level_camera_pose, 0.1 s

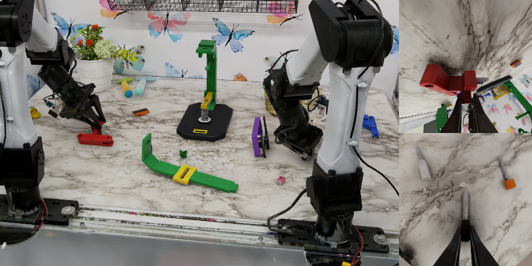R 261 600 989, 39 87 31, 63 0 -78, 15. L -262 565 1084, 52 84 13, 31 -33 89, 16. Camera 617, 0 48 88, 100 0 0
R565650497539587531563500422015 L434641521552584513531467589016

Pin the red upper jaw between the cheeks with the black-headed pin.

R565644497539587531563500422004 L435636521552584513531467589004
